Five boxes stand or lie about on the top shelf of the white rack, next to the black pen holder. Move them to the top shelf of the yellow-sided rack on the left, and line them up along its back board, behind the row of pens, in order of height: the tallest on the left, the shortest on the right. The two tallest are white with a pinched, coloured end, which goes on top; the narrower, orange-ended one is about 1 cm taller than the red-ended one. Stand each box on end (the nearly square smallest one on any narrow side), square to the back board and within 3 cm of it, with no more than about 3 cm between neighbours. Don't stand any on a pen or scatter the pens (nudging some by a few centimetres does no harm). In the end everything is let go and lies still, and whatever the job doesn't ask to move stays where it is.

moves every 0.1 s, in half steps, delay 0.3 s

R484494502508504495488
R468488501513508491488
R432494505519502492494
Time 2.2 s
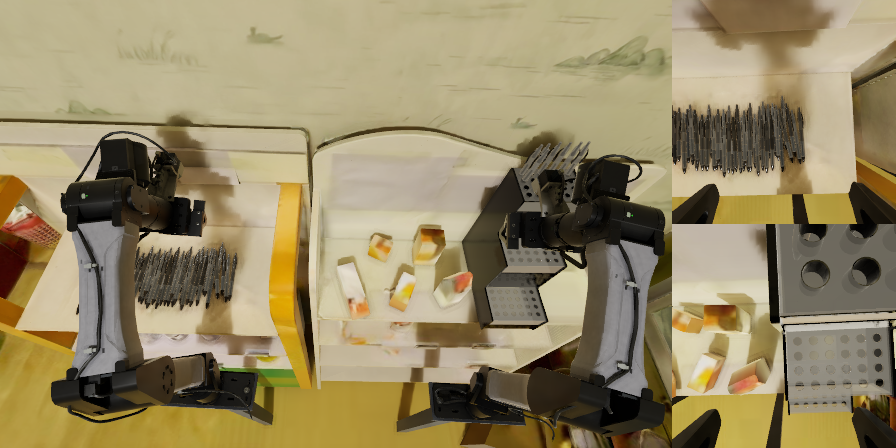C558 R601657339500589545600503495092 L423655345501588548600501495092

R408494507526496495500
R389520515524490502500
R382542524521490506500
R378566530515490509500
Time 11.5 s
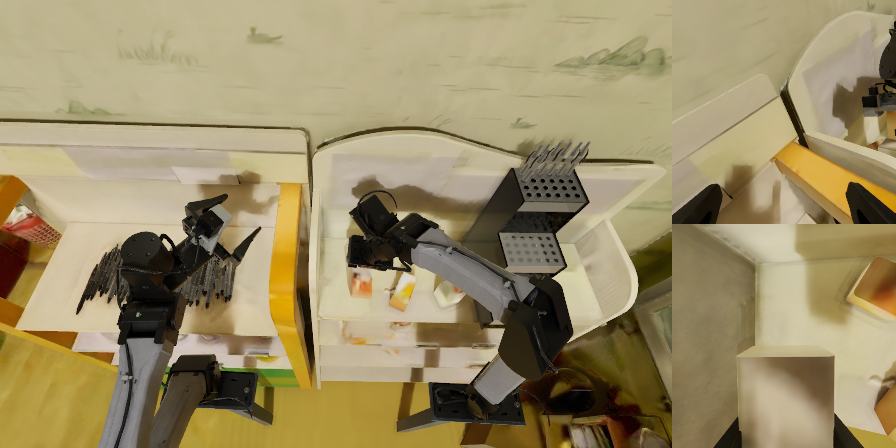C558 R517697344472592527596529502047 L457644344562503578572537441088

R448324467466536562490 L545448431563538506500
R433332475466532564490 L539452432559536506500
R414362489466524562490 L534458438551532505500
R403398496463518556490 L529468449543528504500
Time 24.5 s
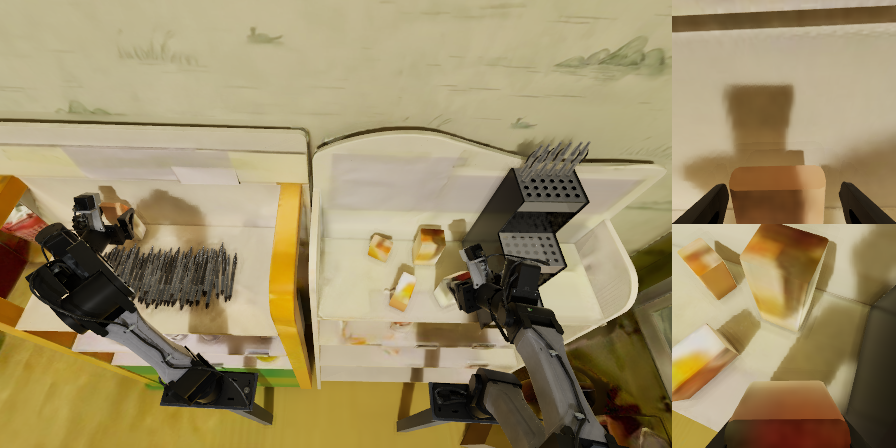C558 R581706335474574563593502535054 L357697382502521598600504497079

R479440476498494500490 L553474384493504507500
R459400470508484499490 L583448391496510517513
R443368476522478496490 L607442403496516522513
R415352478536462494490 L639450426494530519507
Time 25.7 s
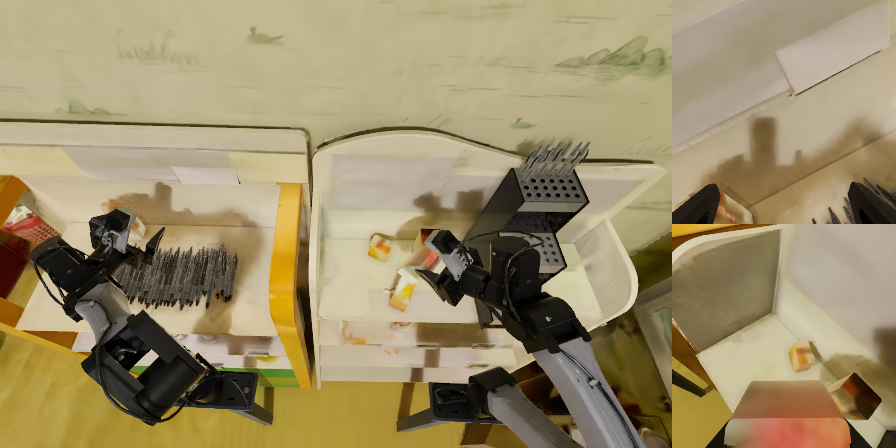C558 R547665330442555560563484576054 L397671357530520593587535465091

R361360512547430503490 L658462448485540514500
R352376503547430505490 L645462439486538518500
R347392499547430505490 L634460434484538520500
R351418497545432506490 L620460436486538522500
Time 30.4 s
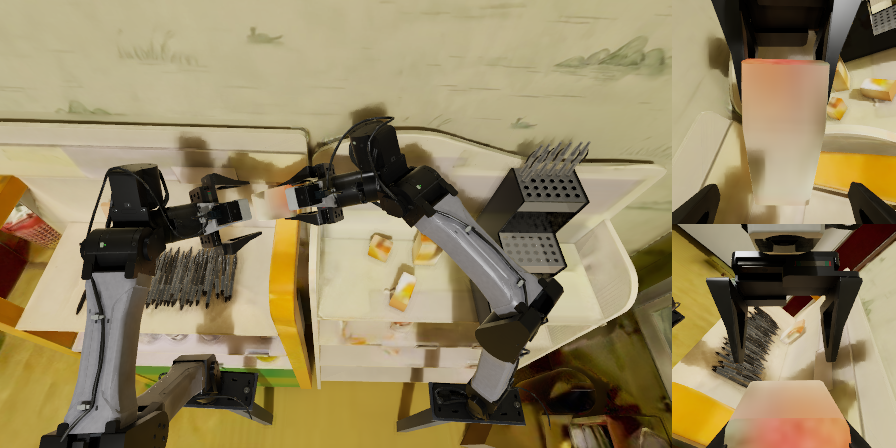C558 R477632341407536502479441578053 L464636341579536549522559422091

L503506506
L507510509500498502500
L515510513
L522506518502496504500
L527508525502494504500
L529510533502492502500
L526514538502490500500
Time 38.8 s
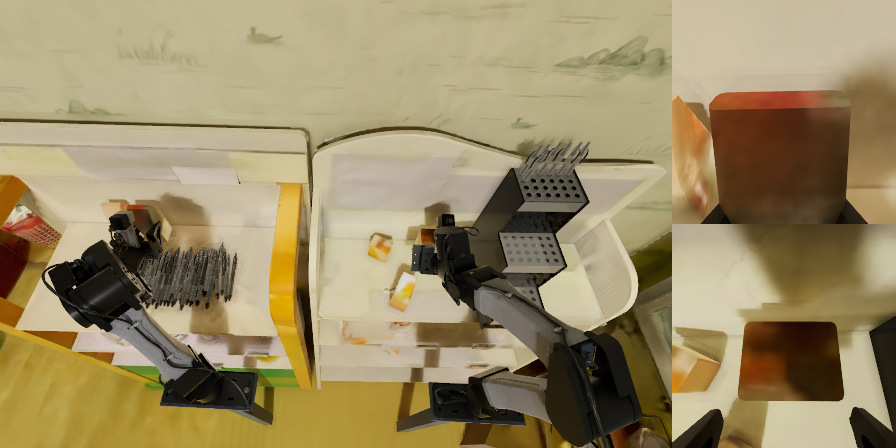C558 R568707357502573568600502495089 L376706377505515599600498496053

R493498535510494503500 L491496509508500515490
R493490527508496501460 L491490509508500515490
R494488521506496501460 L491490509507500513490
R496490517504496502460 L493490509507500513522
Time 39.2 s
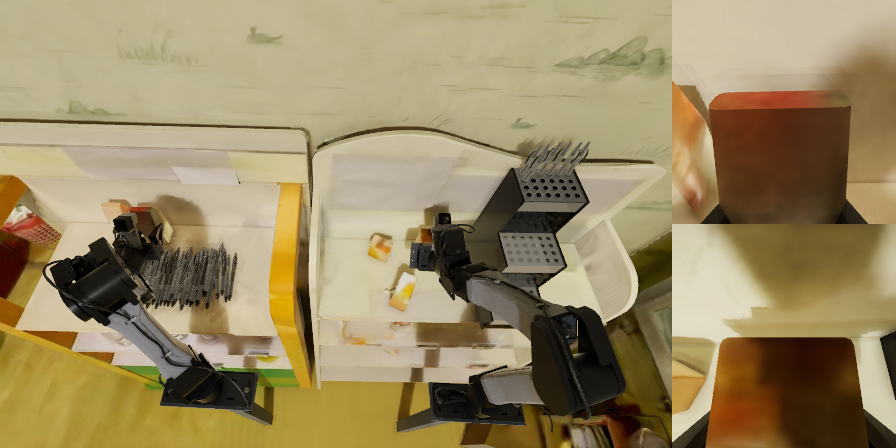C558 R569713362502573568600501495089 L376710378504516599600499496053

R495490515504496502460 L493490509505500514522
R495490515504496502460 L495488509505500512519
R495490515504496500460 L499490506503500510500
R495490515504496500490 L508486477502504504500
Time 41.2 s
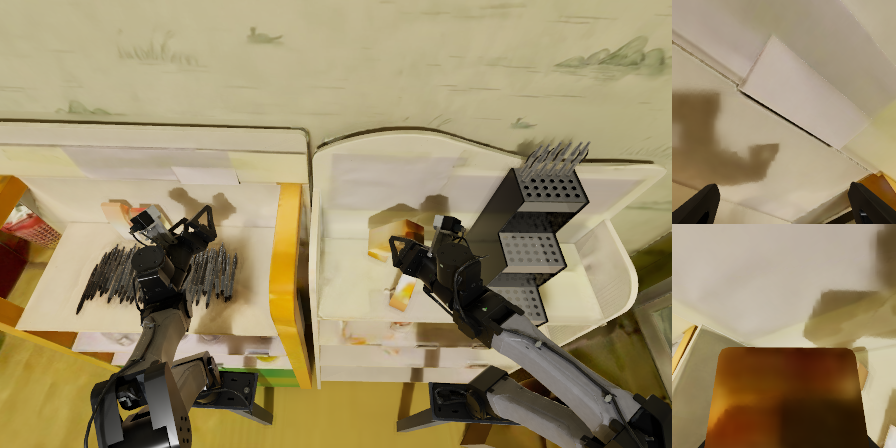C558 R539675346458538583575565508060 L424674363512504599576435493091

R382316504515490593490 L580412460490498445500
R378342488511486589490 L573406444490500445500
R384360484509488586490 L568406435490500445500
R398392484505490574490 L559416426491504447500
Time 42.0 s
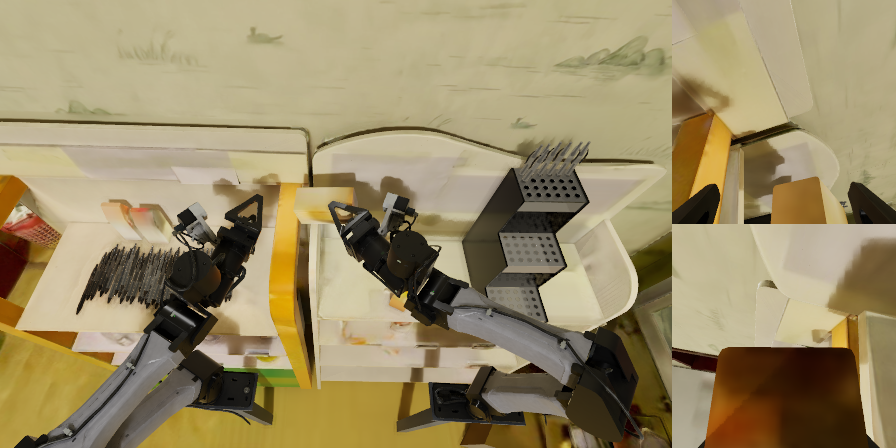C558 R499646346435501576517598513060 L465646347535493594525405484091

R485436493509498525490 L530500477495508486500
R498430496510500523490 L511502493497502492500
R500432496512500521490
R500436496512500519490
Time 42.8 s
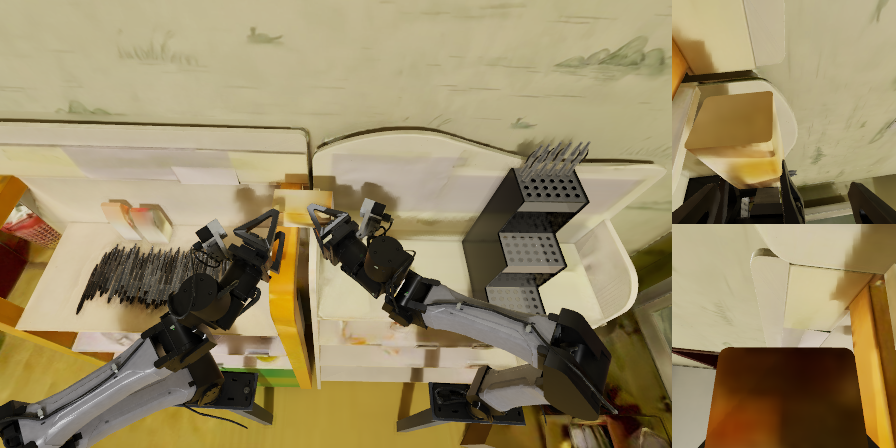C558 R490648346432496573505599509060 L476641335545488589501401486091

R500442496512500515490
R500442496512500515490
R500442496512500515490
R500442496512500515490
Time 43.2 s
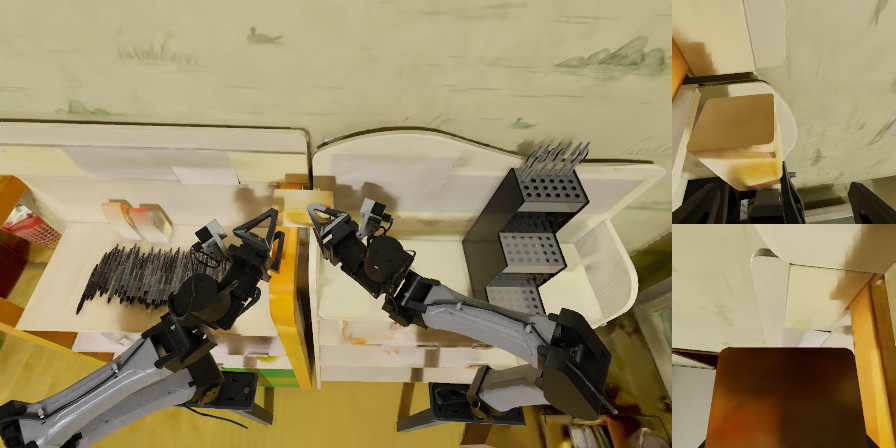C558 R490647346432496573505599509060 L475641335544488589501401486091

R500442496512500515490
R500442496512500515490
R500448496510500515490
R499464494507500509490
R499482494505500506490
R500492496
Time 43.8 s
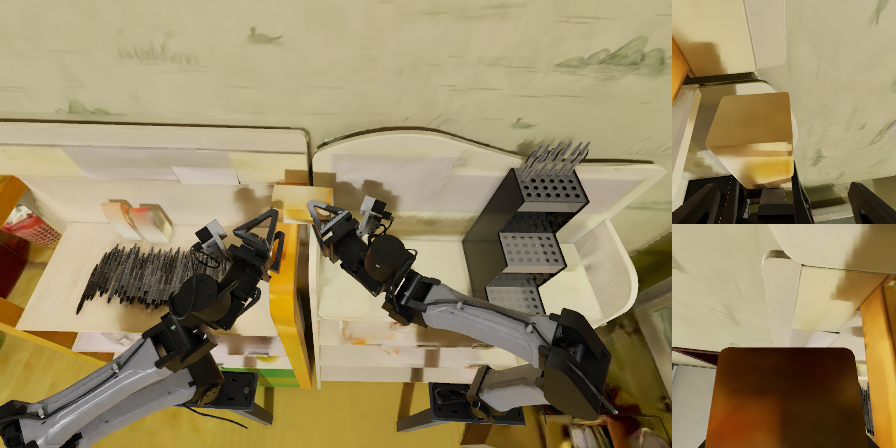C558 R490644346433492573501599511060 L475641335544488589501401486091

R500496498
hold
hold
hold
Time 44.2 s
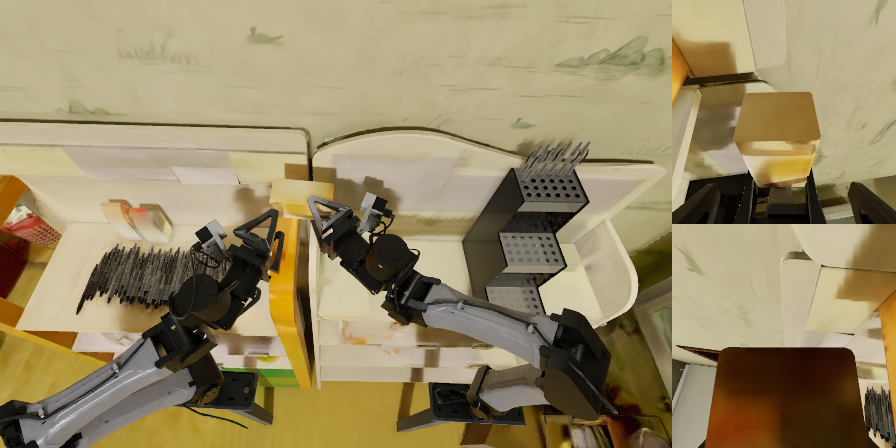C558 R490640345433488573498599514060 L475641335544488589502401486091

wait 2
L507484513502502498500
L515468527506506495500
L523464544504506496500
L530460553503508494500
L533452545505510489500
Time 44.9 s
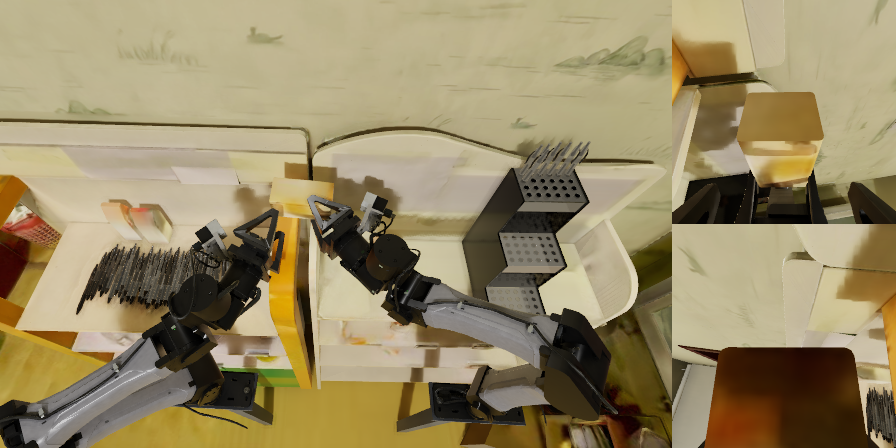C558 R490640345433487573497599514060 L476641336544488589502401486091

L532452537507512487500
L525452526507510487500
L516452518509508487500
L509450509509508485460
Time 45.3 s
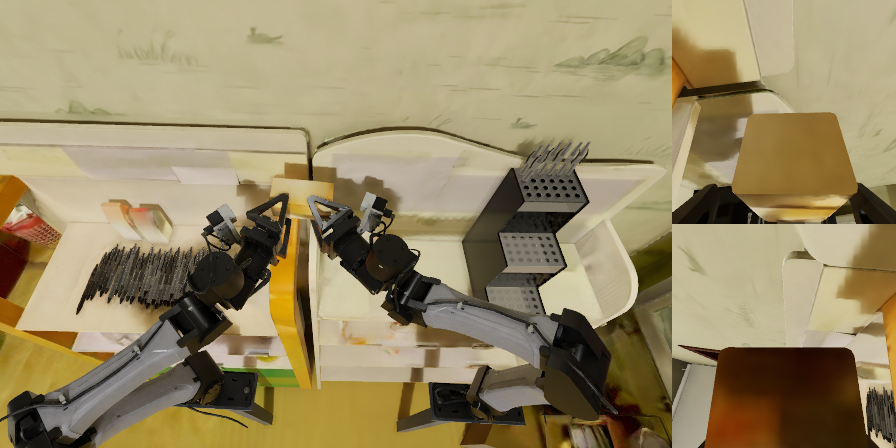C558 R490640345433487573497599514060 L479642345543492590506401488091

L506456503507506487460
L504460502505506489460
L504468504503504490460
L504466504503504490460
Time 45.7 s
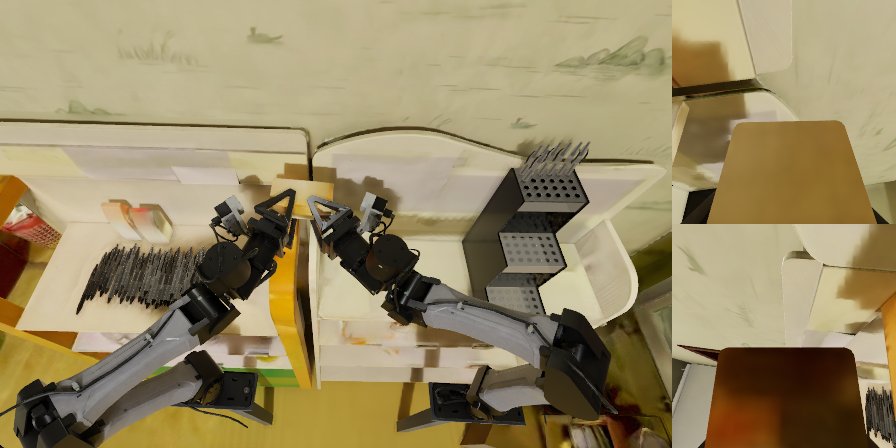C558 R490640345433488573498599514060 L482641348545490589505401486066

L504466504503504490460
L504466504503504490490
L504466504503504490490
R500500498500500500533 L504466504503504490490
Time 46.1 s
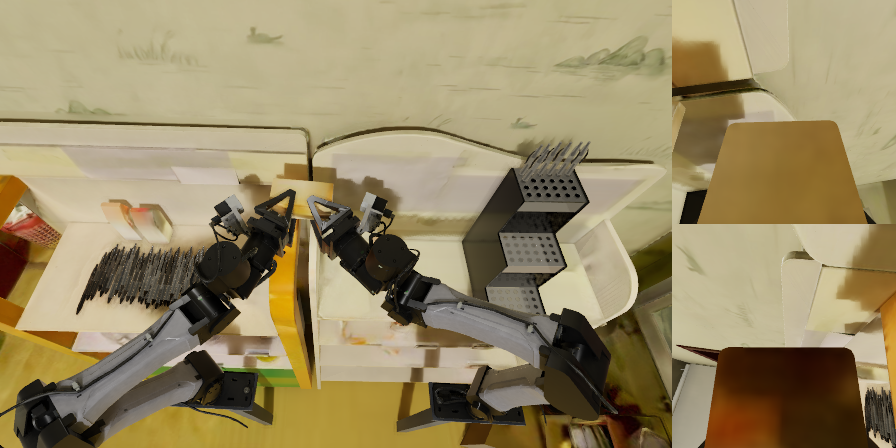C558 R490640345433488573498599514060 L482641348545489589504401486060

R500500498500500498533 L502470502503504490490
R498504496498498498527 L500474500503502490490
R498510498 L496480498503502494490
R498512498497498494500 L498484498
R498512498495498494500 L498484498
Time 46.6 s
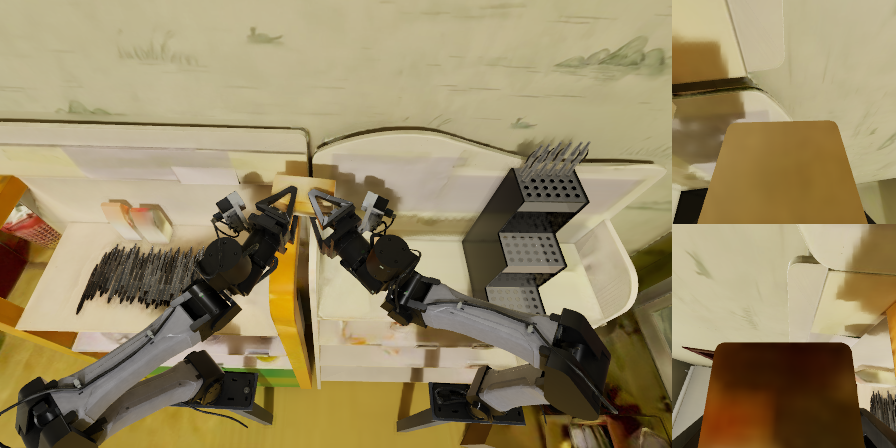C558 R490639346434486574496599515091 L483639349546489588502401486060

R522542480492502481500 L486476518509494505490
R546572461488506465500 L472468537515488513490
R574606452484512445500 L445468556521480528490
R588630457481520430500 L430474561524476542490
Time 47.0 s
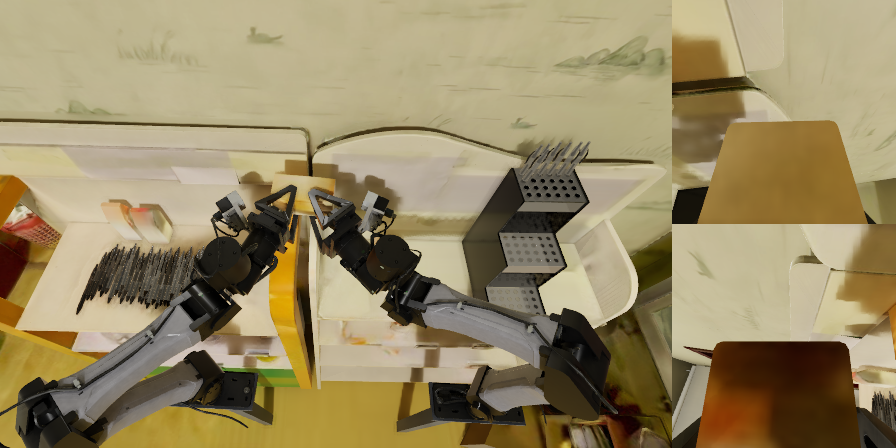C558 R490638345434485574495599516092 L483638349546488588501401487060

R582634478478526422500 L417506533520482560490
R575638490476528418500 L412540505513490573490
R576660492469530413493 L411556491510496579490
R583676488467530411493 L408570489506498582490
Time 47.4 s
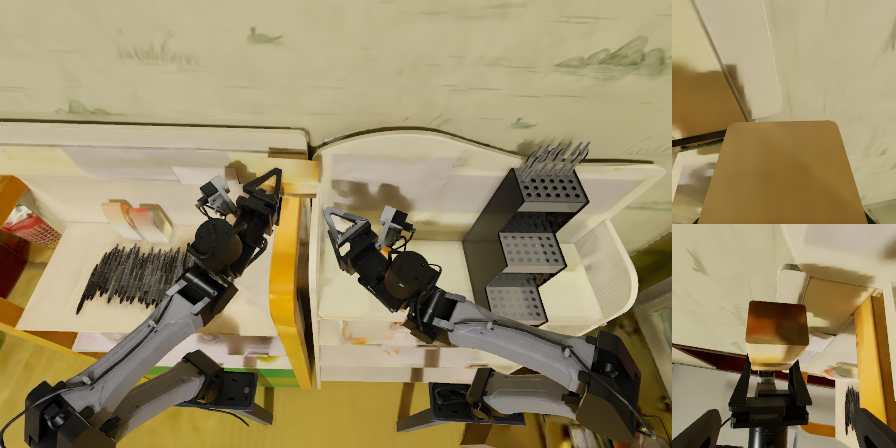C558 R499642338435493576507599515092 L474637358537489592511402483060

R588676477465528413500 L413590497504496584490
R595670470465528415500 L416604500505496586490
R603670463465526415500 L415622496505496586490
R611670461463526413500 L413624493507496588490
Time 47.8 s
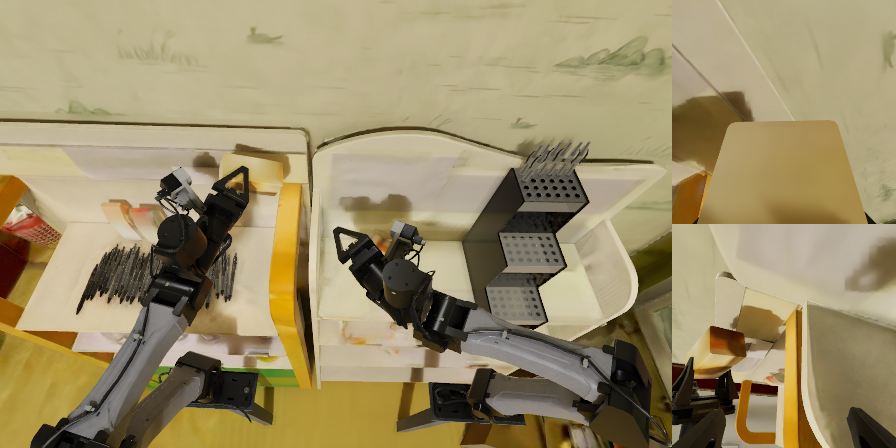C558 R508659336449522583541591501085 L453639361529492595547414479060

R617668462463528411500 L411622495507500590490
R623664461463528409500 L408616501505502592490
R624648455463528409500 L405616514497504591490
R628626453465528411500 L405618520489506590490
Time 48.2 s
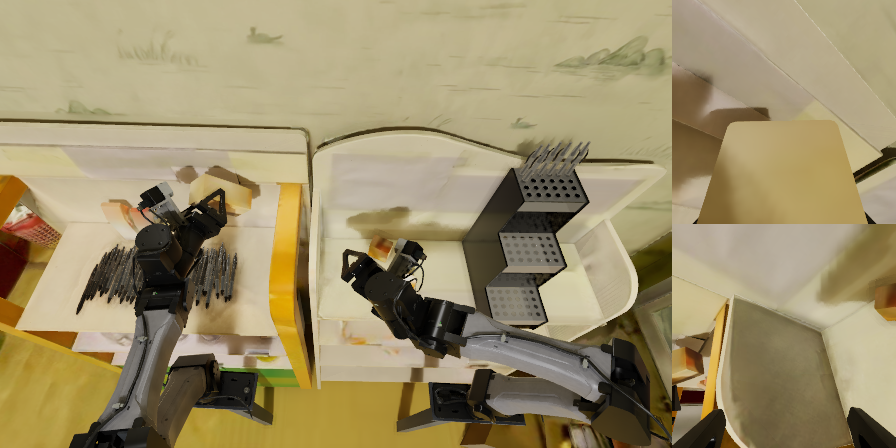C558 R517676332466546582566574486085 L434659362520506598577437488060

R618602450469526417500 L412610527484508582490
R610580453474526422500 L415602533482508576490
R597568462479520432500 L426576542486508564490
R590562471484518437500 L433548551495506555490
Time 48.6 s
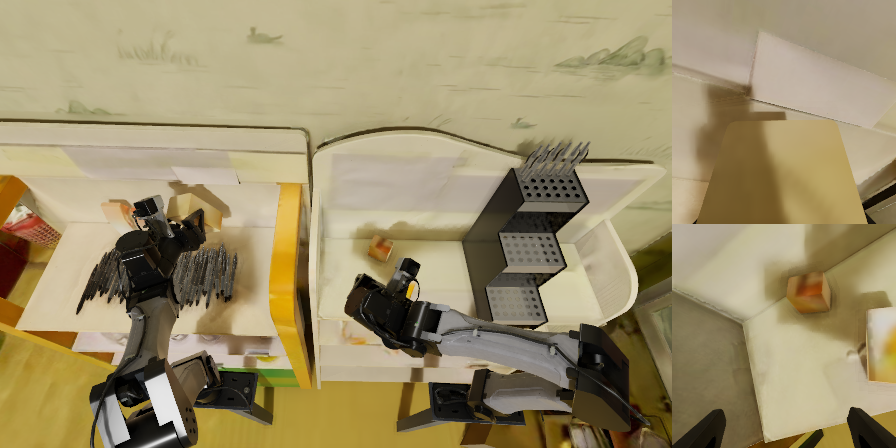C558 R527697327493566574585543469085 L414680365512522597595469496060

R587556487487514447500 L449534547500506536490
R584550498491512453500 L458534538498502522490
R578532498494508460500 L470518523502500516490
R574522497494508464500 L483502512503500514490
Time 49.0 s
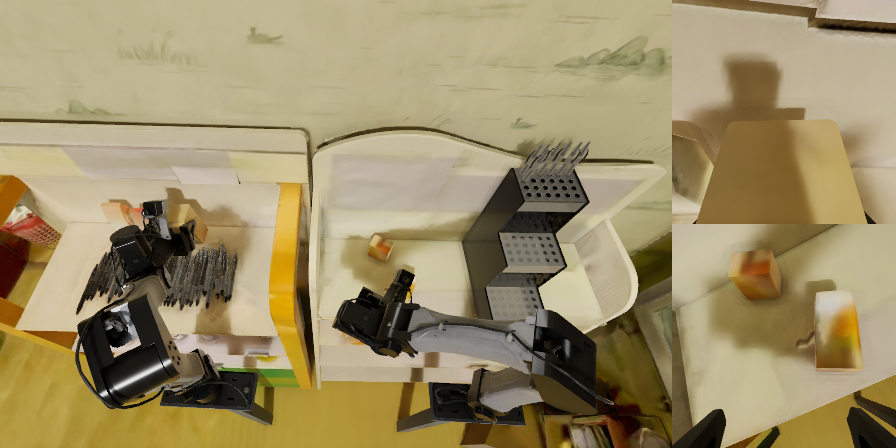C558 R533709323513573567589520460085 L403697371508537593600492495060

R568516493497506466500 L488490505505500512490
R564512494497504468500 L490488505505500510490
R564512494497504468500 L490490503505498510490
R563512492497504466500 L492492503505498510490
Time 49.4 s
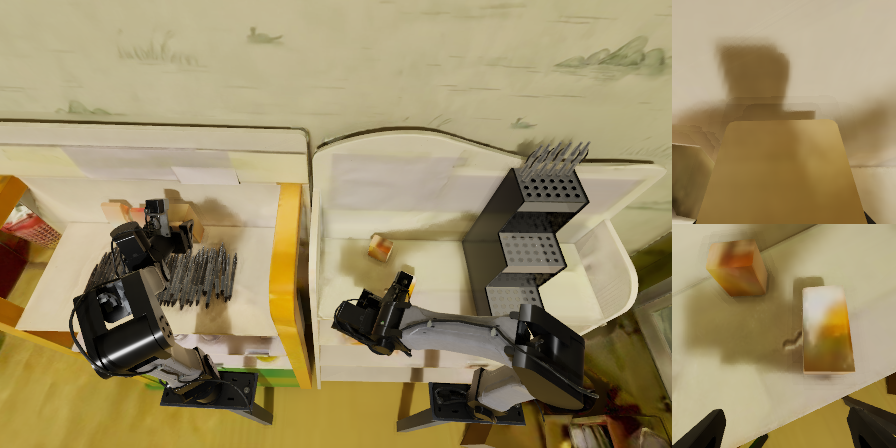C558 R535712323518574565589515458085 L400701375507539592600495494060

R565512491495504466500 L492494501503498508490
R565512491495504466500 L492496501503500508490
R565512491495504466500 L494498501503500508490
R565512491495504466500 L494496501503500508490
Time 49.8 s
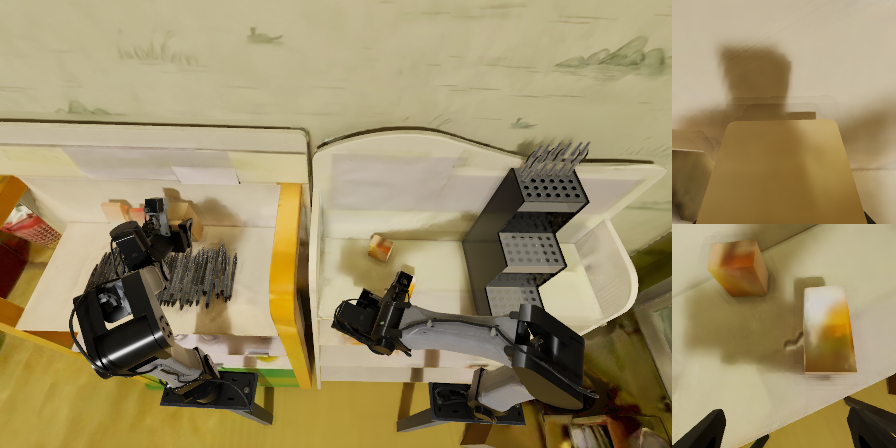C558 R535712323518574565589516458085 L399700375506538592600496495060

R565512491495504466500 L494498501503500508490
R561512490495504468500 L494498501503500508490
R553508487495502472500 L494498501501500508490
R541504488494502479500 L494498499501500506490
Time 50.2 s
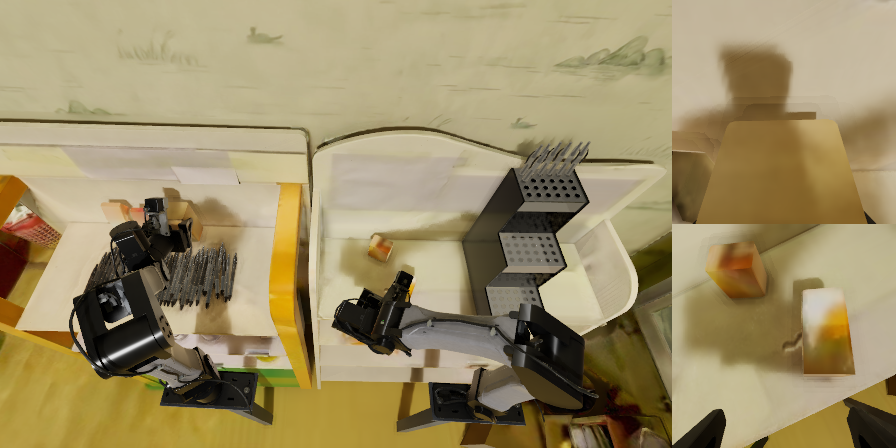C558 R536712324519573565589515458085 L399700375506538592600497495060

R535500488494502481500 L494500499501500506490
R533500489494502482500 L494500499501500506490
R531500489494502482500 L494500499501500506490
R529500489494502484500 L496498500501500506490
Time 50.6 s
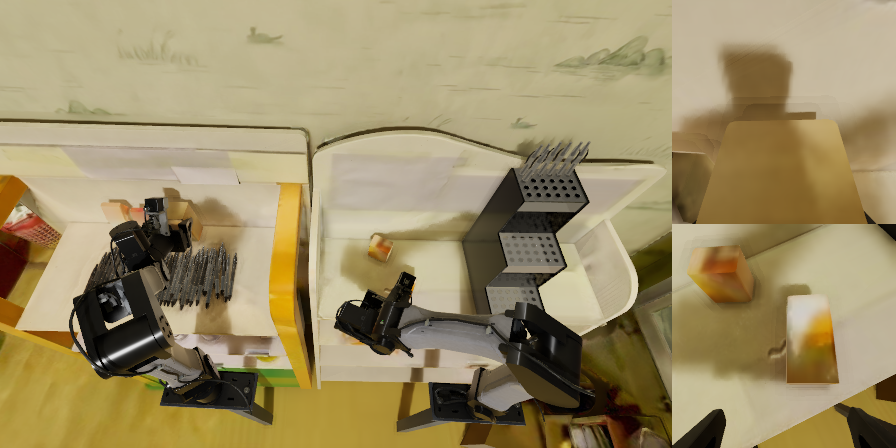C558 R539714324524572565590510457085 L399700375506538592600497495060

R529500489494502484500 L496498500501500506490
R529500489494502484500 L496500500
R529500489494502484500 L496500500
R529500489494502484500 L496500500
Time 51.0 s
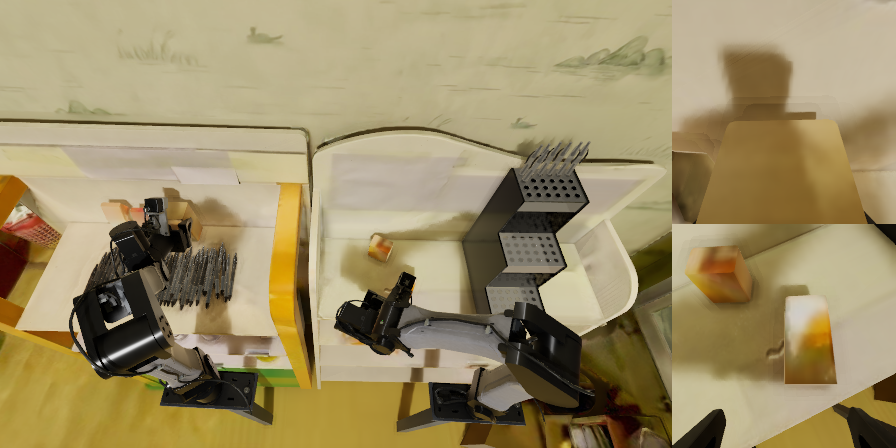C558 R540714324524572565590509457085 L399700375506538592600497494060

R527500489495500486500 L496500500
R521498492497500488500 L496500500
R516498494497500492500 L496500500
R512498495497500494500 L496500500
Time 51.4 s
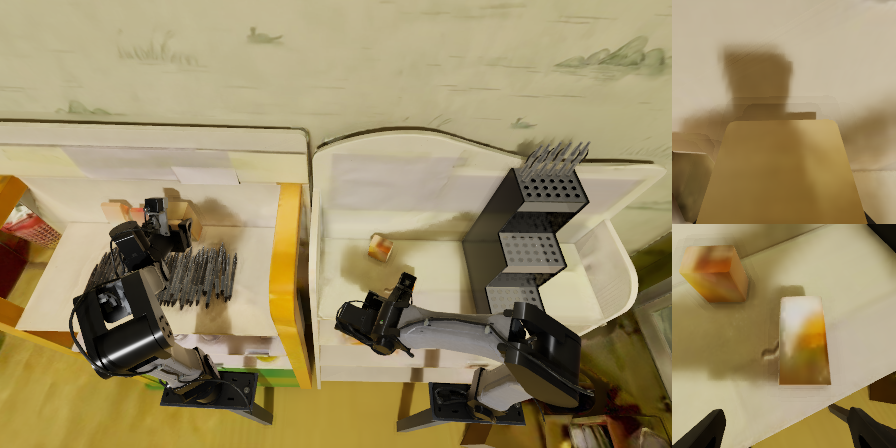C558 R541714323526572565590506457085 L399700375506538592600498494060

R510500495
R510500495
R510500495
R510500495
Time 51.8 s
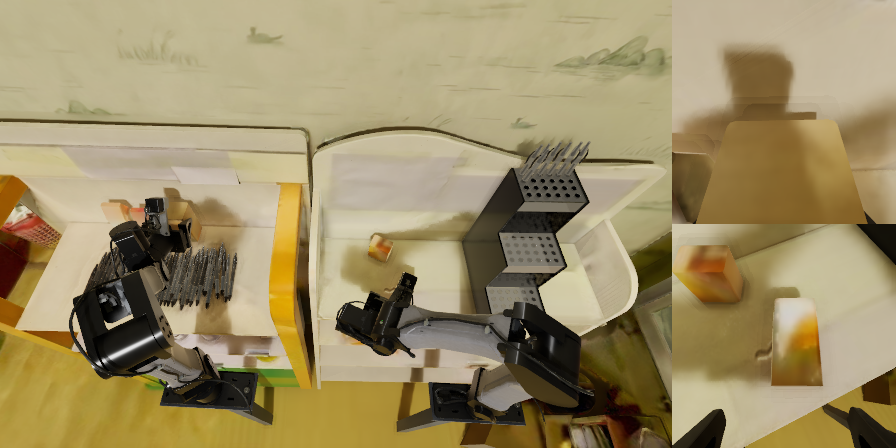C558 R542714323528571564590504457085 L399700375506538592600499494060

R510500495
R510500495
R508500495
R506500497
R504500498
hold
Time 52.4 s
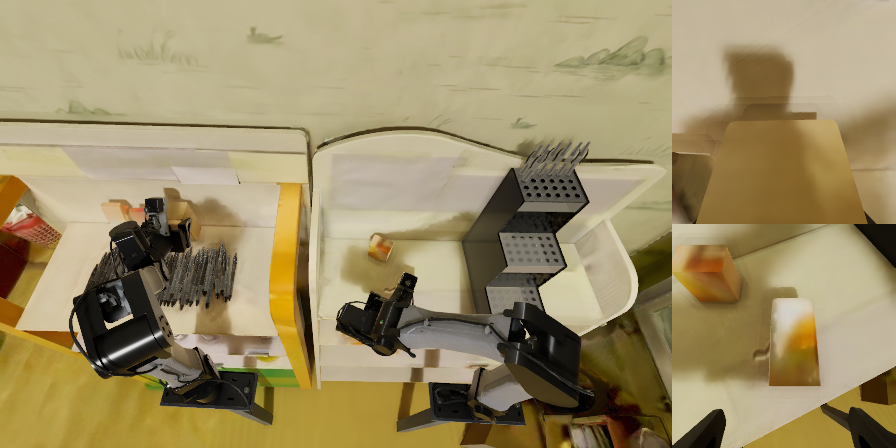C558 R543714322529571564590503457085 L398700376505537593600500494060

hold
R505516506496500502500 L498516498498498500490
R507530511492500505500 L496534496
R509542525493500507500 L494542501498498504490
R499546534495498511500 L492546503
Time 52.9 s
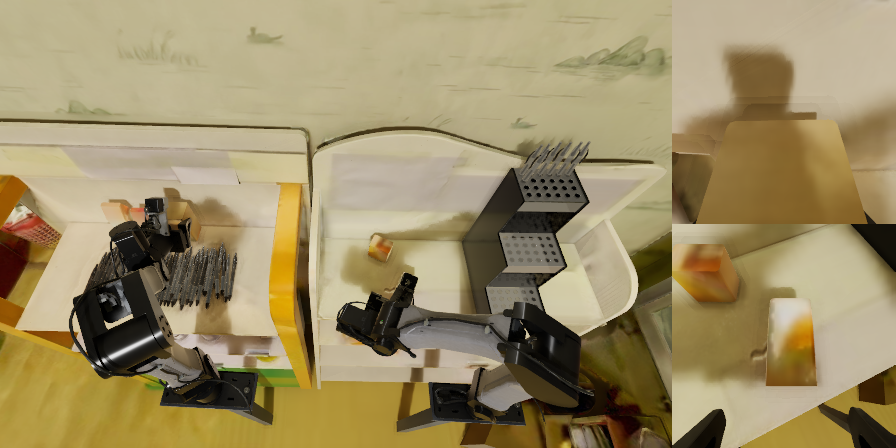C558 R543714322529571564590502457085 L398700376505537593600500495060

R490544537497494512500 L498542498
R484542536499492512500 L503540494
R477532530499492512500 L505534489
R474526525499492512500 L509532487
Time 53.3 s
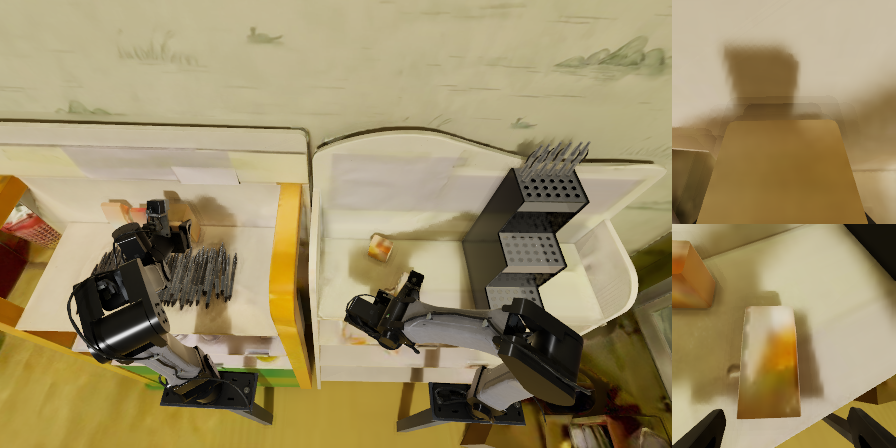C558 R549719325533572561589498454085 L396705377504538593600501495060

R472516517499494512460 L509530487
R475512511499494512460 L509526487
R475510507499496512460 L509524485496502500522
R479510506499496510460 L511522485496502498522
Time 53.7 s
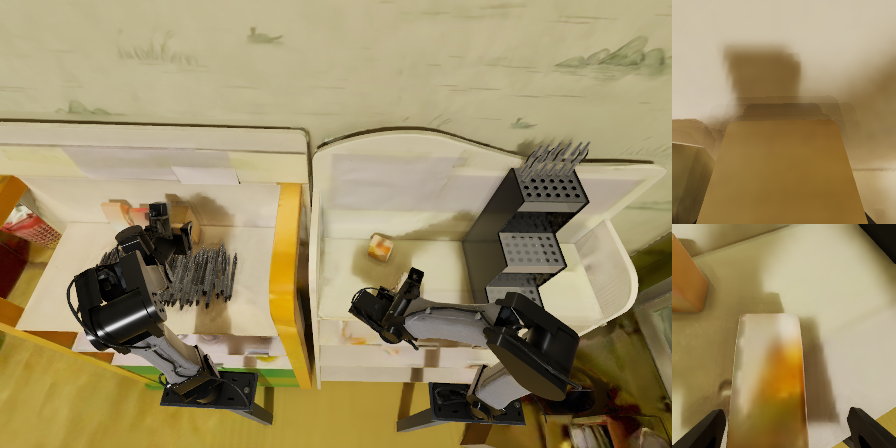C558 R550723329533572561589498455076 L396708378503537593600502496060

R479510506499498512460 L515522484494502499519
R479510506499498512460 L518526482492502497500
R479510506499498512460 L531528453487506491500
R481510506499498512460 L543526425482512486500
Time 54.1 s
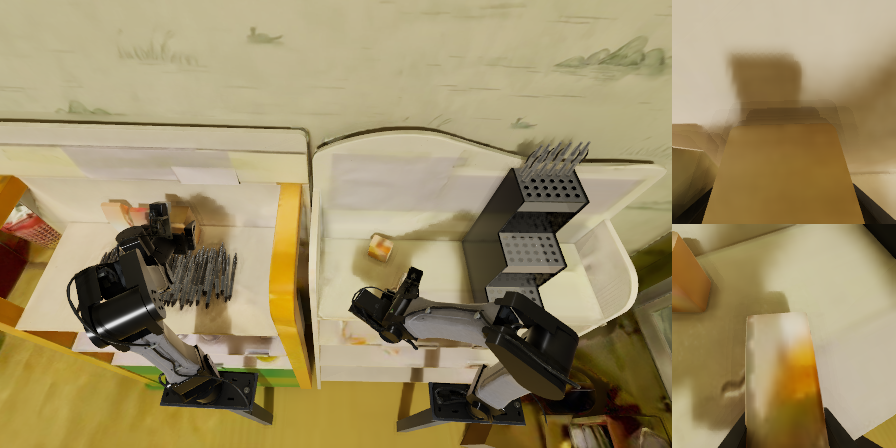C558 R550723330532572562590498456043 L395707379503535594600504496080

R479472508503492506490 L552522402480514480500
R479432512506488499490 L558518398477514476500
R454392521517474504490 L579524389473516467505
R427358532527464509490 L598532380466518457505
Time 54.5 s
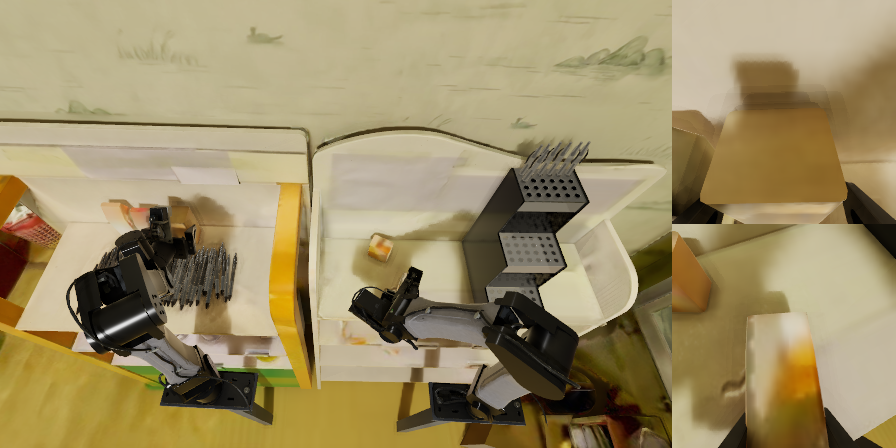C558 R550723330532572562590498456043 L396707374504536593600504495080

R403346536540452516490 L617518384463520449506
R389350535546444515490 L630504392462522446500
R389350531548442517490 L638488410460526438500
R384342530552442519490 L643478423455528432500
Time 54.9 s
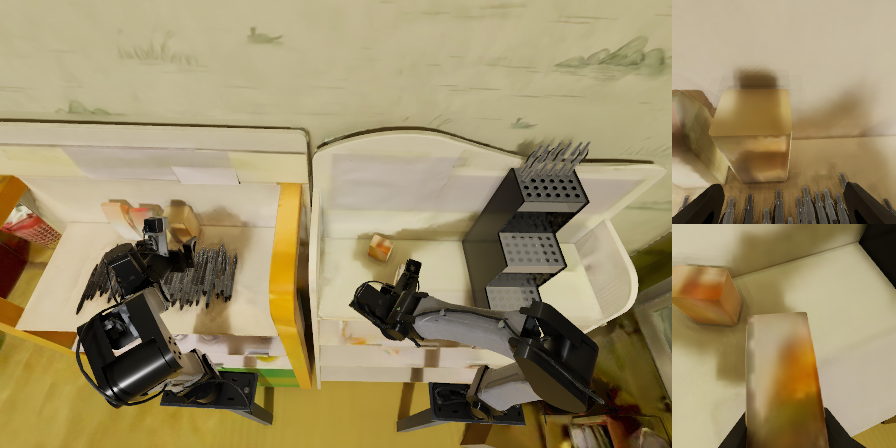C558 R546712332525569568594501465043 L402701362510538592600497491086

R385326518554444521490 L647444443455536428500
R384314508555446523490 L648414455457540430500
R381300496555446527490 L651402447457544432500
R377282492558444532490 L656402434457548434500
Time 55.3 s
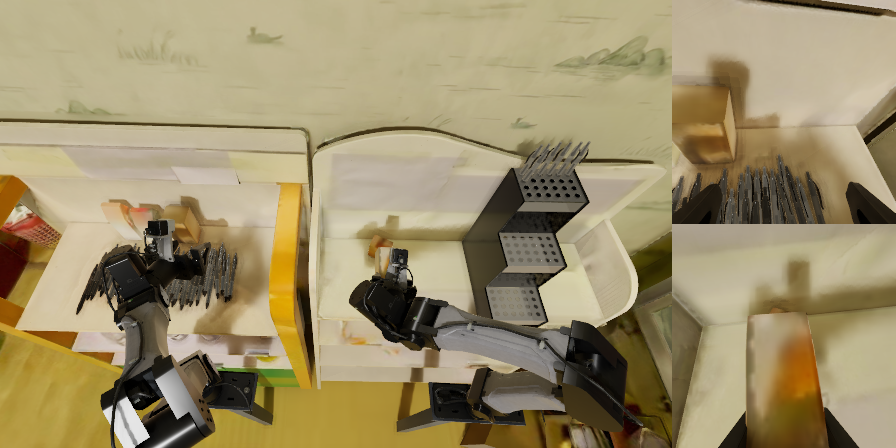C558 R533694335501556583600507494043 L417691353526541587596480481088

R366270491558440536490 L652408416453550436500
R358266490558436540490 L647404405454552440500
R353292495554436537490 L629400409452552445500
R347320497550436533490 L616400416451554449500
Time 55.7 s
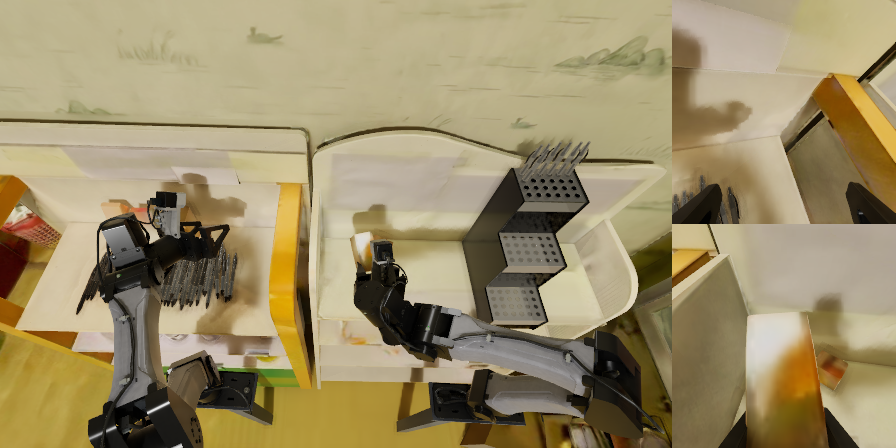C558 R522679334482542589598506517043 L433671353549539578585461465088

R352366503543444526490 L594414436451548455500
R364394506537450524490 L581428448454542460500
R392410507531460525490 L572456457461532470500
R415416511525470528490 L565474465468526477500
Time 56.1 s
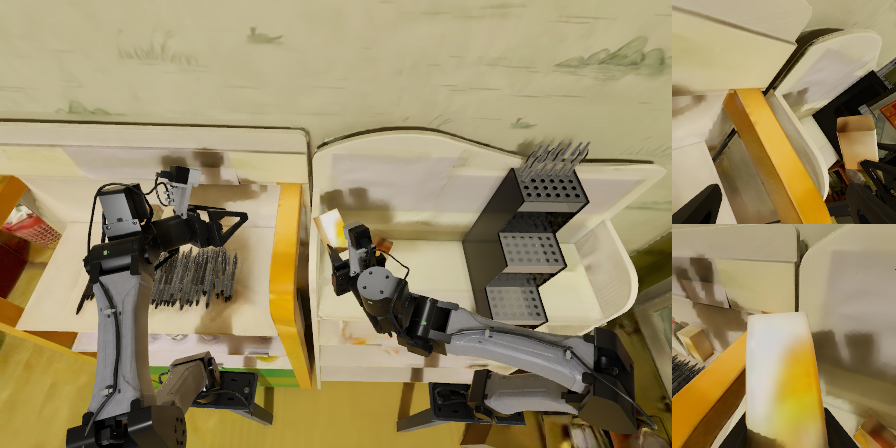C558 R502658336455523587589504545043 L453647346576532556563443448088

R440408504523478532490 L547496467470518483500
R456398498522482534490 L529504473473510487500
R467400493519484532490 L517508474477508488500
R471400493517486532490 L515508474479508490500
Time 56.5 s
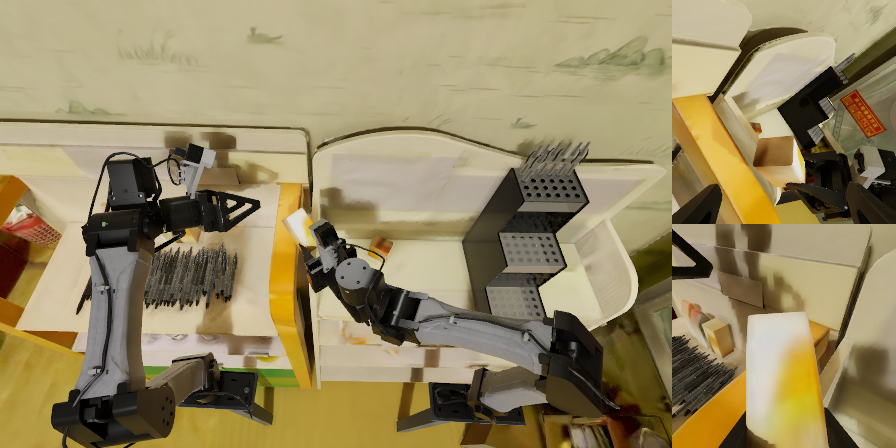C558 R489661339445521581582498557043 L462637345586528542549434444088

R473402495517486532490 L515508474481508490500
R473402495517486532490 L515508474481508490500
R473402495515486533490 L515508474481508490500
R473402493515486533490 L515508474481508490500
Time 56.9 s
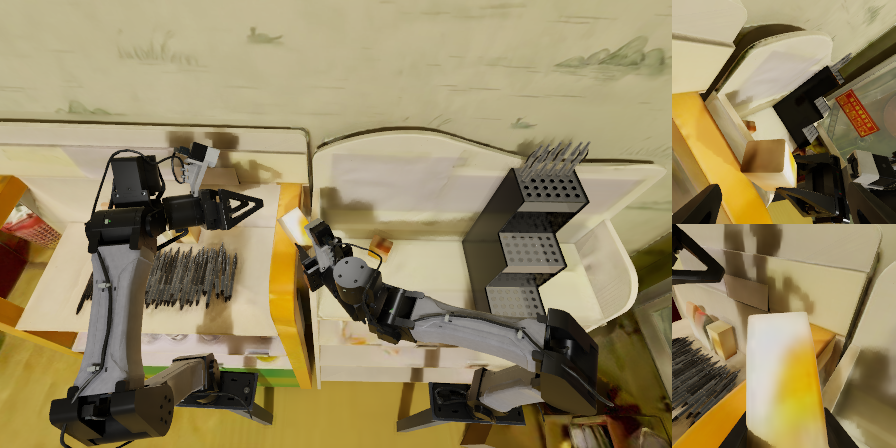C558 R487660339444520580581497558042 L463637345587528541548432445088

R473402493515486533490 L515508474481508492500
R473402493515488533490 L512510475483506492500
R475402494515488533490 L510510477483506494500
R475402494515488533490 L510510477483506494500
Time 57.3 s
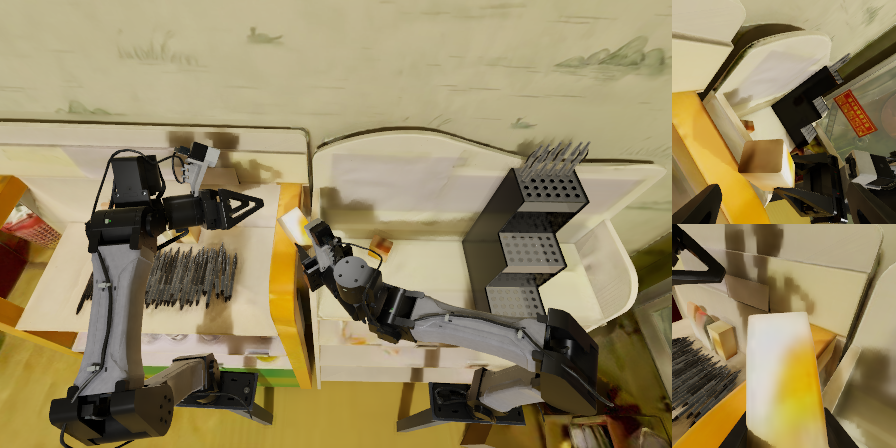C558 R487660339443520580581497558042 L464637344587528540547431445088

R475404494515488533490 L510510477483506494500
R475404494515488533490 L510510479485506493500
R475404494515488533490 L510510479485506493500
R475404494515488533490 L510510479485506493500
R475404494515488533490 L510510479485506493500
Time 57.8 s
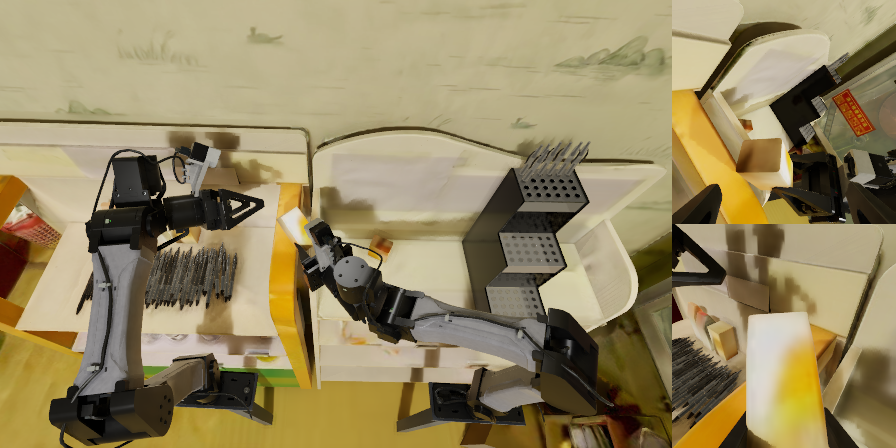C558 R487660339443520580581497559042 L464637344588528539547430446088

R477410494515488531490 L510510479485504493500
R485430495513492525490 L510510479485504493500
R492452497510494519490 L508512481485504495500
R496462498508498515490 L506512481487504495500
R496466498507498513490 L506512481487504495500
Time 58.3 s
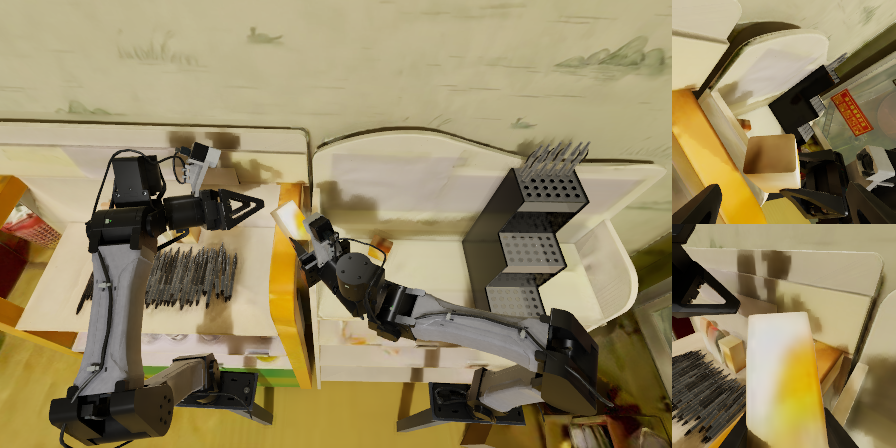C558 R484653339439513578579501561042 L464637344588527539546430446088

R498466498507498513490 L506512483487504495500
R498466498507498513490 L506512483488504497500
R498466498507498513490 L506512483488504497500
R498466498507498513490 L508524479486500497500
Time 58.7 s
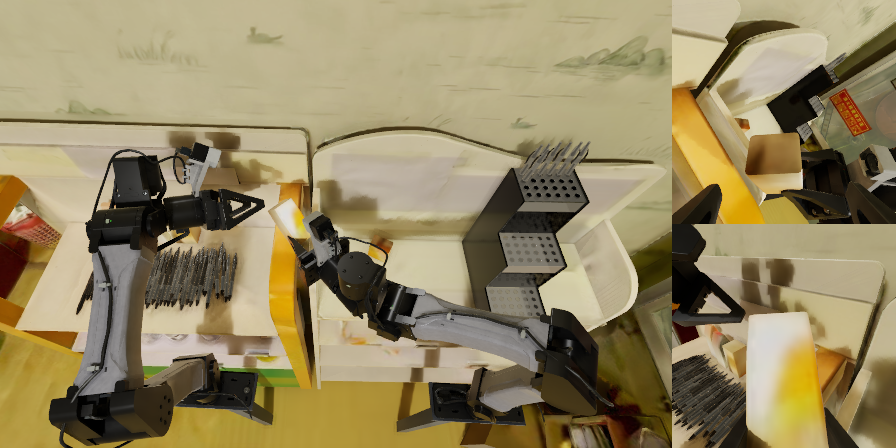C558 R484652339438512578578502562042 L465637343588527538545429446088

R498468498507498513490 L508534477486498497500
R498470498507500511490 L510540477485494495500
R500478500505500510490 L508536481491492493500
R500484500503500506490 L513532491495488492500
